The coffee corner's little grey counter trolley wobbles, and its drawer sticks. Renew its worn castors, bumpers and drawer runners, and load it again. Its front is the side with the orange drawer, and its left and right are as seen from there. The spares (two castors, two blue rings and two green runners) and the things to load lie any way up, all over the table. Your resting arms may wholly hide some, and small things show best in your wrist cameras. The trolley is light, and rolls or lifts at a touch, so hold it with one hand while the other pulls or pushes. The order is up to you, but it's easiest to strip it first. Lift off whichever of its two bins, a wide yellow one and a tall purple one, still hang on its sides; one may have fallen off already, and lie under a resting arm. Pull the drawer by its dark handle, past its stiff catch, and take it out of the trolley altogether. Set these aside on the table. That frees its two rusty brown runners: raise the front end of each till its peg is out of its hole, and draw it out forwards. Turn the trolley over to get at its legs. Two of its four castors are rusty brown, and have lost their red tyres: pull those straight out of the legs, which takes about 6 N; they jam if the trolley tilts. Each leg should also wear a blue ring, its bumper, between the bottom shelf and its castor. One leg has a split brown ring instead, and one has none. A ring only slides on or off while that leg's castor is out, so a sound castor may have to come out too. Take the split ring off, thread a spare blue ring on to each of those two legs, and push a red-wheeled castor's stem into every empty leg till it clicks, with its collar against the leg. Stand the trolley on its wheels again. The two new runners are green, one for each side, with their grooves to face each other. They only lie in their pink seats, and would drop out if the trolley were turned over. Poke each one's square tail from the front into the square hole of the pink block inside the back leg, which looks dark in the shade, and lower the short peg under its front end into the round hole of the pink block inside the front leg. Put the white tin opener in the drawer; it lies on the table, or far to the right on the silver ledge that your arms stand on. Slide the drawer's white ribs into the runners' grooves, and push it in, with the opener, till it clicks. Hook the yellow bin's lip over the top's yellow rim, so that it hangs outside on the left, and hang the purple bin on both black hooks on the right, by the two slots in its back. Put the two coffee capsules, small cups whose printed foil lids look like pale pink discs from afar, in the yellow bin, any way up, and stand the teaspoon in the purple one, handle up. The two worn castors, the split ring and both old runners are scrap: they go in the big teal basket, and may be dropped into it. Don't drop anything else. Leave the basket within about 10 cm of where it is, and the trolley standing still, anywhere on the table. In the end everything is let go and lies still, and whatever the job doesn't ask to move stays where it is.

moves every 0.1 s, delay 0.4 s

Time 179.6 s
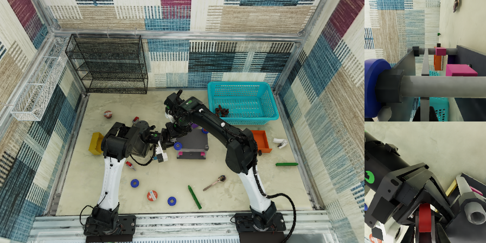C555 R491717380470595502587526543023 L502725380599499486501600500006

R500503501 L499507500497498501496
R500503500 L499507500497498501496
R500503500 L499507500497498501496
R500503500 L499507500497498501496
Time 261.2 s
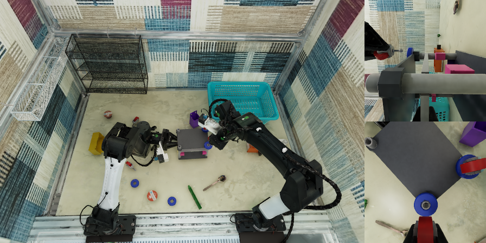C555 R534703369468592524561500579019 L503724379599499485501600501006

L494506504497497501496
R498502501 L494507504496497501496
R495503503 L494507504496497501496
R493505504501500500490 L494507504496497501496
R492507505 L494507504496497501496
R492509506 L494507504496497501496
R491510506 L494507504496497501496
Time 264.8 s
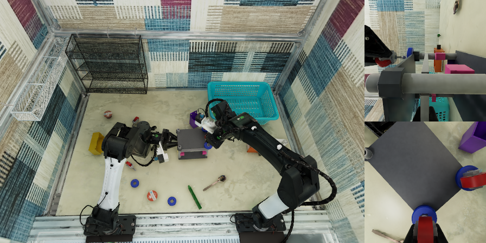C555 R530706372467591527562499579019 L503724379599499485501600501006

R503510497 L495507504496497501496
R503510496 L494507504496497501496
R503510496 L494507504496497501496
R503509497 L494507504496497502496
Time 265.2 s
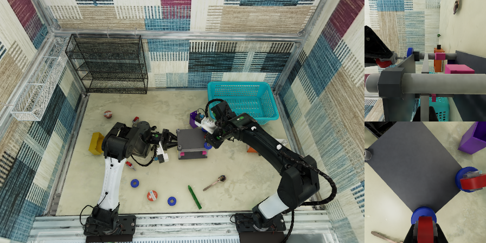C555 R530706372467590527562499579019 L503724379599499485501600501006

R502507497 L495507504496497502496
R502507497 L495506504497497501496
R502507497 L494506504497497501496
R502507497 L494506504497497501496
R502507498 L494507504496497501496
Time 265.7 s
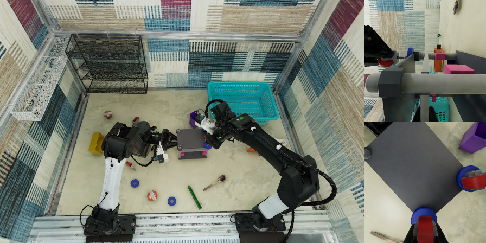C555 R530707372467591527562499579019 L503724379599499485501600501006

R502507497 L495507504496497501496
R502507498 L494507504496497501496
R502507497 L494507504496497501496
R502507497 L495507504496497501496
R502507497 L495507504496497501496
R502503497 L494507504496497501496
R502500497 L494507504496497501496
R503498496497500498490 L494507504496497502496
R503495495497500498490 L495507504496497502496
R503495495497500498490 L495506504497497501496
R503496495497500498490 L494506504497497501496
R502494498 L494506504497497501496
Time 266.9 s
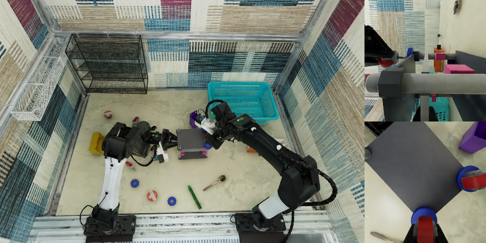C555 R530707372467590527562499579019 L503724379599499485501600501006

R501493499 L494506504496497501496
R501493499 L495507504496497501496
R501493499 L494507504496497501496
R501494499 L494507504496497501496
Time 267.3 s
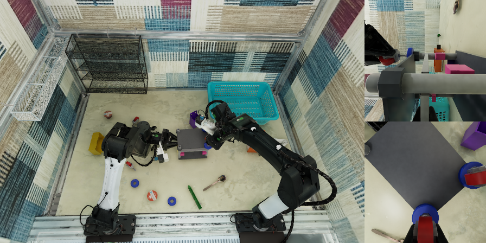C555 R531708371468591525562499579020 L503724379599499485501600501006

R501496500 L494507504496497501496
R500497501 L495507504496497501496
R499498502 L494507504496497501496
R499498502 L495507504496497501496
R499499502 L495507504496497501496
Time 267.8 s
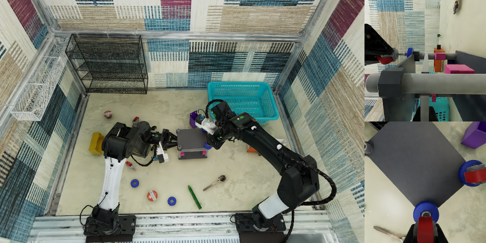C555 R531706370469592524562500579020 L503724379599499485501600501006

L494507504496497501496
L494507504496497502496
L495507504496497502496
L495506504497497501496
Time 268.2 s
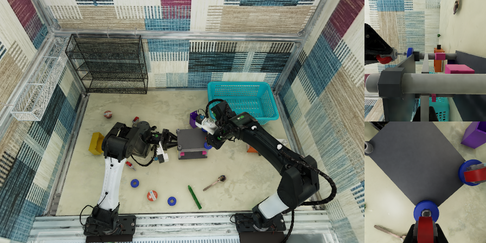C555 R531706370469592524562500579020 L503724379599499485501600501006

L494506504497497501496
L494506504497497501496
L494507504496497501496
R499500502 L495507504496497501496
R499500503 L495507504496497501496
R499500503 L494507504496497501496
R499500502 L494507504496497501496
L495507504496497501496
